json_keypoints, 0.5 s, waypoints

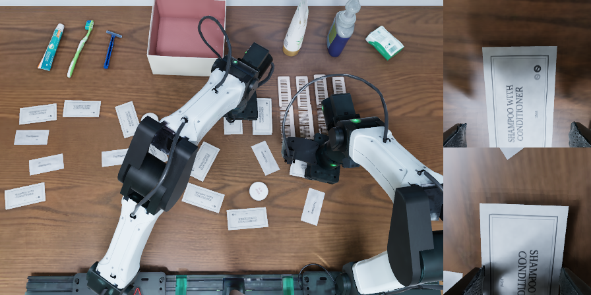R 274 -187 28, 1 17 -98, 98 -20 -2, 46. L 415 -1 34, 16 2 -99, 2 -100 -2, 61. Camera 30 35 891, 32 -1 -95, 0 -100 1
{"right": {"points": [271.9, -207.7, 146.2, 241.3, -180.3, 28.7, 306.0, -193.2, 27.4]}, "left": {"points": [396.1, -2.9, 152.8, 415.8, -41.3, 33.7, 414.3, 40.1, 35.0]}}

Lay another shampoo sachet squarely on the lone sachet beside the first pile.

{"right": {"points": [293.4, -176.9, 201.4, 278.0, -142.3, 83.5, 329.6, -174.6, 83.0]}, "left": {"points": [376.1, 40.5, 190.1, 405.3, 7.0, 71.4, 385.1, 86.0, 72.1]}}
